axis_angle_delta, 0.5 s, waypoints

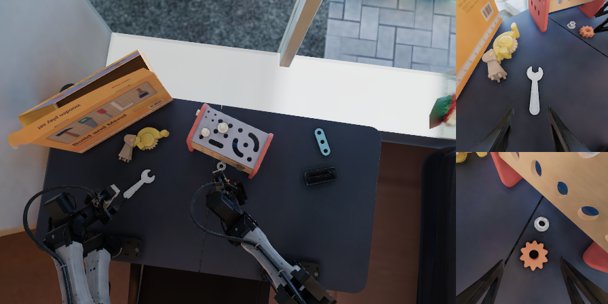R 252 -45 47, 51 27 -82, 47 -88 0, 82. L 182 297 87, 57 -44 -70, -63 -78 -2, 49. Camera 263 -65 1144, 10 2 -99, 13 -99 0

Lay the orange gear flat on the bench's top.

right position: 0.0 -0.6 0.0; rotation: -0.33 -0.12 -0.94 1.4; gripper: 8.2
left position: 0.0 0.0 0.0; rotation: 0.70 0.07 -0.71 0.5; gripper: 5.0
